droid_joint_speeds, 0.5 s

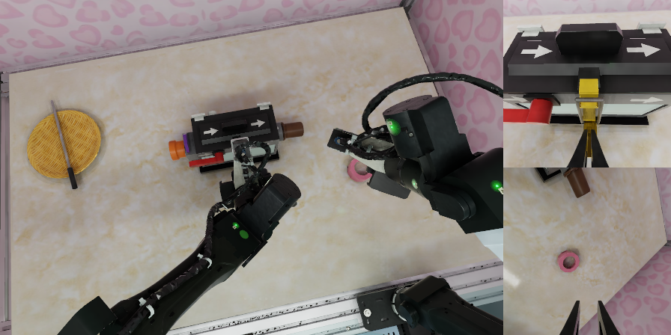R joints 17 71 71 -63 13 -46, 288 -257 223, 47 -8 -88, 75 -49 44, 17. L joints -56 112 68 -7 -42 -39, 351 -19 96, 81 -2 -58, -2 -100 0, 3. Camera 156 3 767, 27 -6 -96, -21 -98 0

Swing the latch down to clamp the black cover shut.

[0.00, 0.00, 0.00, 0.00, 0.00, 0.00, 0.83, -0.03, 0.04, -0.09, 0.12, -0.04, -0.03, 0.97]
